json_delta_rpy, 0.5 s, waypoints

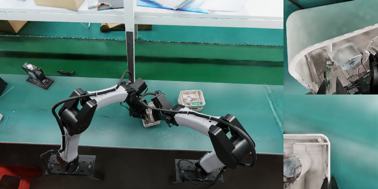R 291 -106 46, 47 15 -87, 30 -95 -1, 3. L 254 -37 48, -24 -50 -83, 26 -86 44, 12. Camera -100 -19 884, 51 1 -86, 4 -100 1

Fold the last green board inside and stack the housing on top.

{"right": {"grip": 0.00}, "left": {"position": {"x": 5.1, "y": 4.7, "z": 5.2}, "rotation": {"roll": 0.5, "pitch": -0.3, "yaw": 0.9}, "grip": 0.13}}
